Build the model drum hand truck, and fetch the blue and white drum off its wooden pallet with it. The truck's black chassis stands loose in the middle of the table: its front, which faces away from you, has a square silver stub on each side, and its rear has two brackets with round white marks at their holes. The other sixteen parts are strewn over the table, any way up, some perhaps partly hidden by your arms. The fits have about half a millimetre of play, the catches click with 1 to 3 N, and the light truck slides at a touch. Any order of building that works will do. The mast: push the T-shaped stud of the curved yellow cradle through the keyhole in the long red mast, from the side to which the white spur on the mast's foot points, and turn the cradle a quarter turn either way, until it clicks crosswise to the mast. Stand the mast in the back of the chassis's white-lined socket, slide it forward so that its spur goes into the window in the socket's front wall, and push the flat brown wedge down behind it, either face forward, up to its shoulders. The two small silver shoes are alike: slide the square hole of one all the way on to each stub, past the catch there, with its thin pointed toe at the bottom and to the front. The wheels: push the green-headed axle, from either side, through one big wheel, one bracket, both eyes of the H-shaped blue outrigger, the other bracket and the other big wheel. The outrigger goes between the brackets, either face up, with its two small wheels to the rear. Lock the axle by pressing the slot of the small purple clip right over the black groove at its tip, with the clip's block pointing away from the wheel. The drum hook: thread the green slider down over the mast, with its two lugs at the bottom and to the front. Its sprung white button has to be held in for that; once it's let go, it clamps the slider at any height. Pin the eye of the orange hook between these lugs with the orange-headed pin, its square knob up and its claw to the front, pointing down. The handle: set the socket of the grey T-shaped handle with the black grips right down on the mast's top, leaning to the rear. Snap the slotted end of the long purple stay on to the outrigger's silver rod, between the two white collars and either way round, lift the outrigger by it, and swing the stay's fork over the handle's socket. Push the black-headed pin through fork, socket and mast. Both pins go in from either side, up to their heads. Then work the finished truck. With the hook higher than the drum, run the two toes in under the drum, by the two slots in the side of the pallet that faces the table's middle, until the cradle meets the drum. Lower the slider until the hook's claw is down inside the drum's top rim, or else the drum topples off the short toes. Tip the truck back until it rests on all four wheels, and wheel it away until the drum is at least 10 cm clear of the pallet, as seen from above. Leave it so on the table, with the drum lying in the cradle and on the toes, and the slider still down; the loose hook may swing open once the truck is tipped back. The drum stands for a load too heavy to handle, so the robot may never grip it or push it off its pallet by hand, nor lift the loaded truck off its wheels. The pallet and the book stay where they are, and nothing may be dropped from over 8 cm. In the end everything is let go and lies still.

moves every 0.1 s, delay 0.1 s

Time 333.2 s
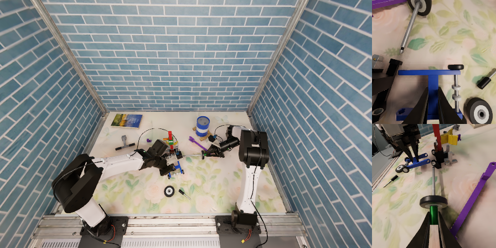C550 R531692352419554479494529596015 L481689329554584508533488406016

L497506507497501507500
L495512502496500507500
L494513500497500507500
L496512499498500506500
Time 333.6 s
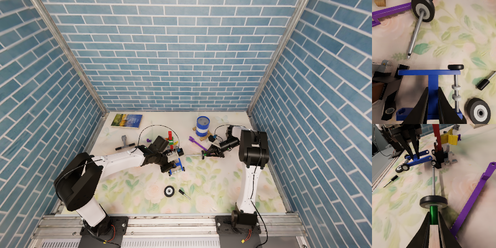C550 R531692352419554479494529596015 L481688330553585507532488406016

L499511500498500505500
L501511501499500505500
L502511501499500505500
L503510501499500504500
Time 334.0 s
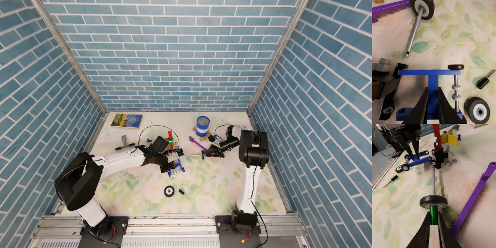C550 R531692352419554479494529596015 L481689330552585507532487406016

L503509501499500504500
L503509502499500504500
L503509502499500504500
L502509501499500504500
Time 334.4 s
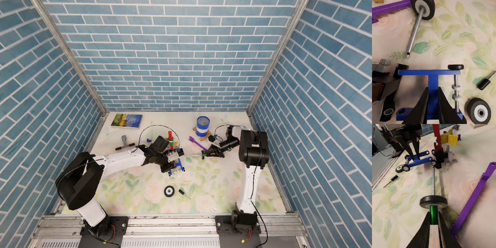C550 R531692352419554479494529596015 L481689331552585507532487406016

L502509500499500504500
L502509500499500504500
L501508500499500504500
L501505499
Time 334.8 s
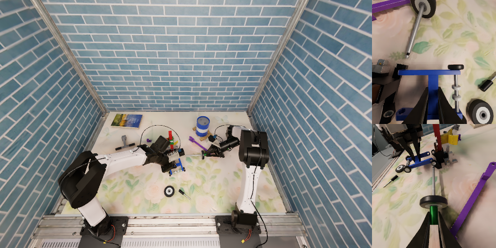C550 R531692352419554479494529596015 L482690331550586506533488406016

hold
hold
hold
hold
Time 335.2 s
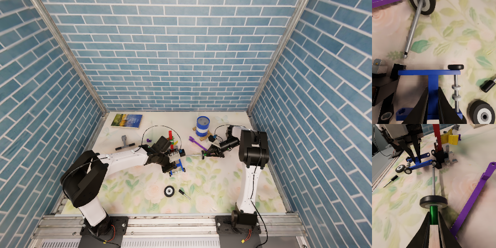C550 R531692352419554479494529596015 L482691331549587506533488406016

L499500501
L498500502
L498501502500502500500
L499501502500503500500
L499501502500505500500
L499500501500506500500
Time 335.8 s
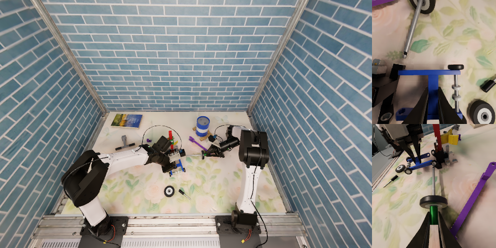C550 R531692352419554479494529596015 L482691331548588505532488406016

L498499501500507499500
L497499501500508499500
L497499501500508498500
L496499501500508498500
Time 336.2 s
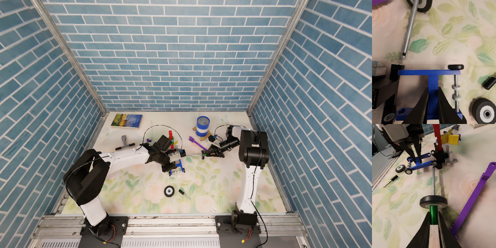C550 R531692352419554479494529596015 L481691332547588503527489404016

L497498501499509497500
L496498501499509498500
L497498500499509498500
L497498499499509497500
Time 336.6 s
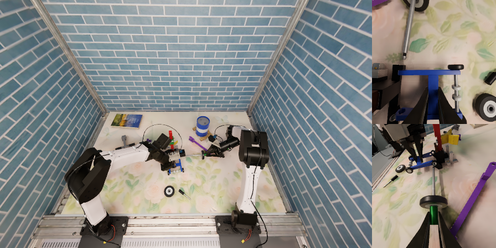C550 R531692352419554479494529596015 L480691333547588500520490403016

L497499499499507497500
L497499501498506497500
L497499502498504497500
L498498503498503498500
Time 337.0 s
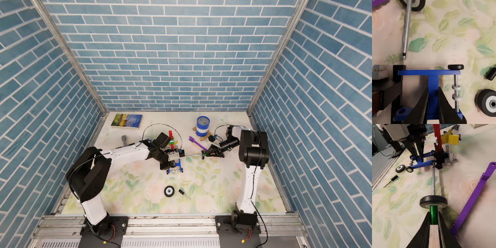C550 R531692352419554479494529596015 L480691334547588499516490402016

L498498502498503498500
L498498502498502498500
L498499501498502497500
L497500500498502498500
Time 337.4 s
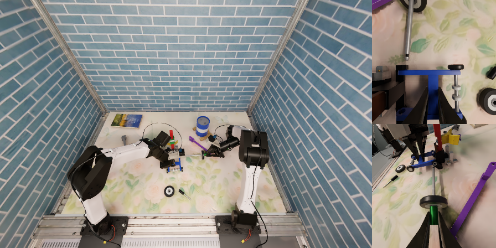C550 R531692352419554479494529596015 L480691335547588498515490402016

L498500499498501498500
L498500499498501498500
L498499499498501498500
L498500499498501498500
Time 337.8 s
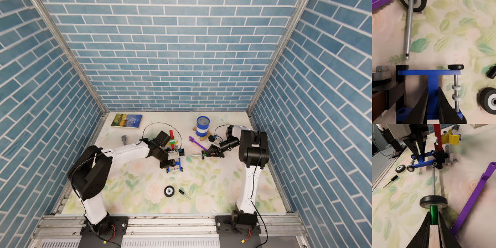C550 R531692352419554479494529596015 L480691335548588497514489402016

hold
hold
hold
hold
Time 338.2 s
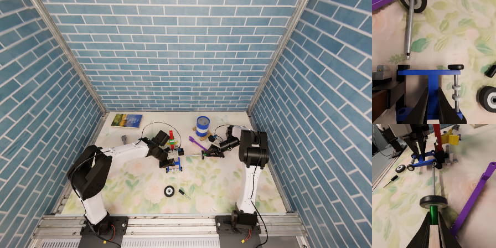C550 R531692352419554479494529596015 L479691335549587496514488402016

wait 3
L501500499
L501500498
L502500498500499500500
L502500499
L502500499500498500500
L503500499
L503500499500497500500
L502500500500497500500
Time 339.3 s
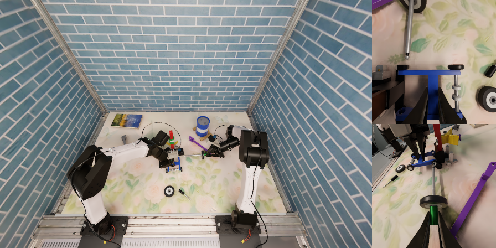C550 R531692352419554479494529596015 L479691335549587496515487402016

hold
hold
hold
hold
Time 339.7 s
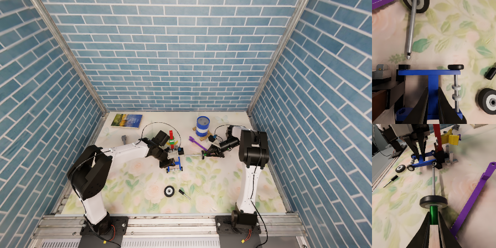C550 R531692352419554479494529596015 L480691335549587497517486402016

hold
hold
hold
hold
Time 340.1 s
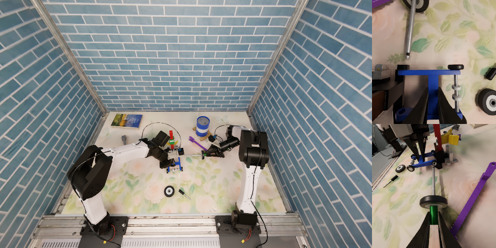C550 R531692352419554479494529596015 L480691335549587497517487402016

hold
hold
hold
hold
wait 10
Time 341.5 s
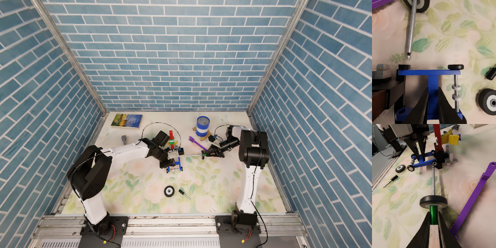C550 R531692352419554479494529596015 L480691335549587498517488402016

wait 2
R499500502500498500500
R497500504500497500500
R497500507500496500500
R497500508500495501500
R497499506500494501500
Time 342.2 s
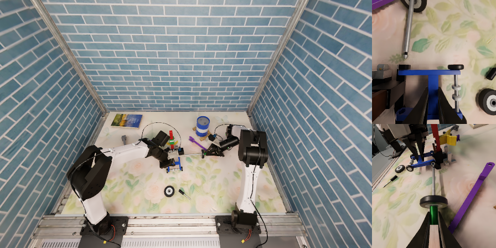C550 R531692354418553478493529595015 L480691335549587498517488402016

R496499503500494500500
R496499500500494500500
R496499499500495500500
R497499498500497499500
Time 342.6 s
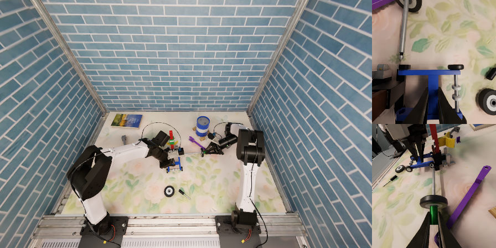C550 R530692356418552475489529595015 L480691335549587498517488402016

R497499497
R497499497
R497499497
R497499497
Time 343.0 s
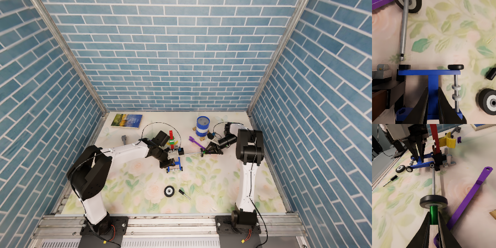C550 R529692356418552474488529595015 L480691335549587498517488402016

R498499498
R498499498
R498499498
R499499499
hold
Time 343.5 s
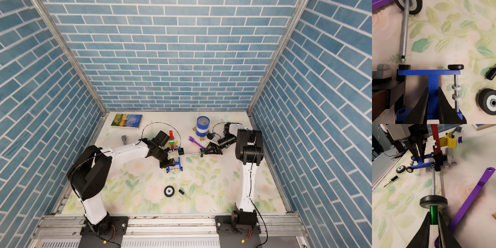C550 R528692355419552474488529595015 L480691335549587498517488402016

hold
hold
hold
hold
hold
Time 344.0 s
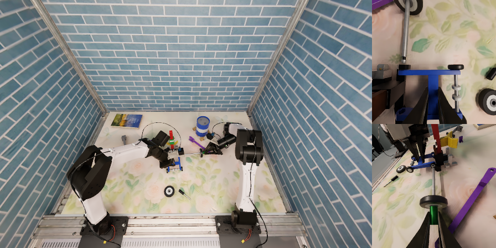C550 R528692355419552473487529595015 L480691335549587498517488402016

hold
hold
hold
hold
R502499501
R503499502
R504499502
R504499502
R503499501
R503499501
R501499501
R500498501
R499499501
R499499501
R499498501
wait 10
R501499501
R502499501
R503499501
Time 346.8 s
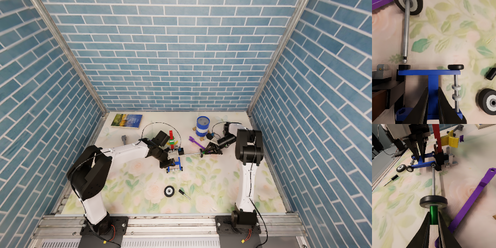C550 R528692355420553473487529595015 L480691335549587497517487402016

R503499500499500501500
R502499500
R502500498
R500501497
